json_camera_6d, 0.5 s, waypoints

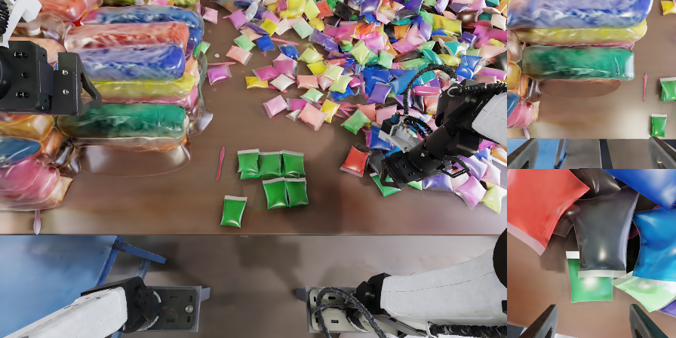R 335 20 547, -1 42 91, 95 -28 14, 62. L -263 -96 314, -2 -5 100, 100 1 2, 94. Camera 552, 0 -43 -90
{"right": {"position": [0.335, 0.020, 0.547], "rotation": [-0.314, -0.864, 0.394, 0.949, -0.282, 0.137], "gripper": 0.062}, "left": {"position": [-0.263, -0.096, 0.314], "rotation": [0.011, -0.999, -0.052, 1.000, 0.010, 0.018], "gripper": 0.094}}

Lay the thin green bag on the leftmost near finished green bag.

{"right": {"position": [0.335, 0.040, 0.554], "rotation": [-0.314, -0.856, 0.411, 0.949, -0.278, 0.148], "gripper": 0.062}, "left": {"position": [-0.263, -0.096, 0.314], "rotation": [0.011, -0.999, -0.052, 1.000, 0.010, 0.018], "gripper": 0.094}}
